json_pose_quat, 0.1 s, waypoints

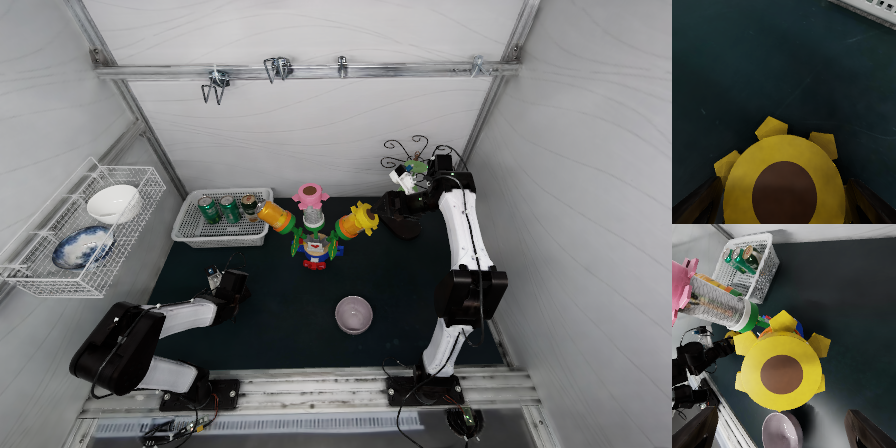R 403 -209 303, 32 71 -63, 39 -71 -59, 87. L 292 306 24, 58 39 -71, 56 -83 0, 88. Camera -135 -60 882, 65 -1 -76, -2 -100 0
{"right": {"position": [0.403, -0.209, 0.303], "rotation": [0.363, -0.895, -0.124, -0.228], "gripper": 0.087}, "left": {"position": [0.292, 0.306, 0.024], "rotation": [0.111, -0.885, -0.270, -0.364], "gripper": 0.088}}

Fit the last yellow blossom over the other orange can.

{"right": {"position": [0.403, -0.208, 0.303], "rotation": [0.364, -0.894, -0.126, -0.228], "gripper": 0.089}, "left": {"position": [0.294, 0.307, 0.020], "rotation": [0.110, -0.886, -0.266, -0.363]}}
